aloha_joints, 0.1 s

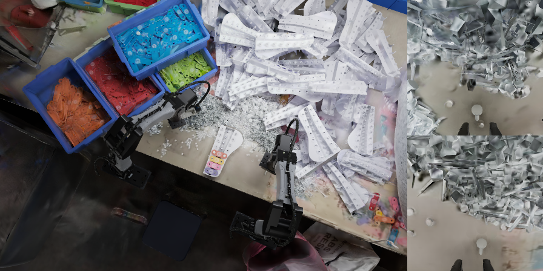R joints 11 97 61 -57 -2 16, 268 -250 48, -5 3 -100, -8 -100 -3, 18. L joints -21 106 70 -59 -2 22, 287 202 40, -6 6 -100, -69 -72 0, 18. Camera 51 -40 1408, 16 7 -98, 41 -91 0
[-0.375, 1.852, 1.224, -1.026, -0.035, 0.382, 0.19, 0.194, 1.691, 1.065, -0.989, -0.039, 0.272, 0.19]

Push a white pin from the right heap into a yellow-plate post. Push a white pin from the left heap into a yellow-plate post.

[-0.376, 1.852, 1.233, -1.028, -0.037, 0.381, 0.20, 0.190, 1.709, 1.057, -1.005, -0.029, 0.269, 0.20]
